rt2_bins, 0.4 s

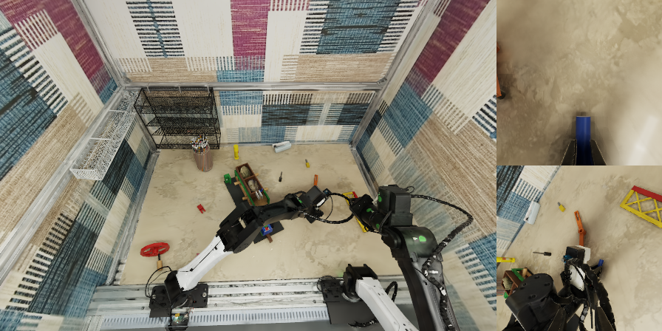R 217 -305 256, 73 0 -68, -52 -64 -56, 24. L 313 -246 17, 29 -53 -80, -87 -50 1, 11. Camera -111 61 889, 62 -2 -78, -3 -100 0

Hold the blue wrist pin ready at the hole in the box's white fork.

0 128 128 128 128 128 128 186 123 135 147 128 130 128 255
